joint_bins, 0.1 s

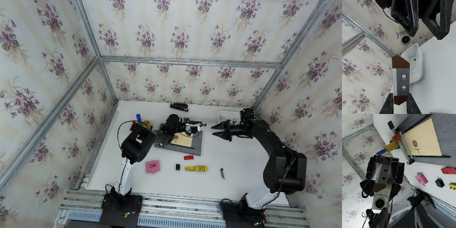R joints -1 97 74 -48 -62 48, 353 -158 207, 16 88 -44, -51 -30 -80, 33. L joints -33 124 70 51 40 48, 415 -87 176, 30 -95 -3, -67 -18 -72, 18. Camera -127 58 889, 65 4 -76, 7 -100 1

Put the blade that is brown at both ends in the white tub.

128 129 130 127 128 132 88 128 128 128 128 128 128 40
